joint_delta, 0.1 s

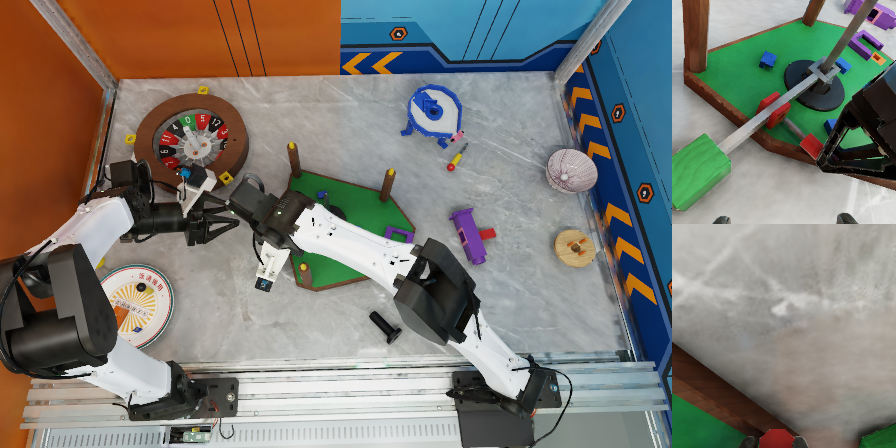R joints 56 139 120 -56 6 -105, 309 126 41, 23 15 -96, 30 93 21, 14. L joints 11 105 60 -40 63 63, 341 223 102, 22 -87 -45, -87 -39 32, 46. Camera 33 21 837, 36 -1 -93, -3 -100 0

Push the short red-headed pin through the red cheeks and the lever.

R492502503504493490486 L500500500500500500499
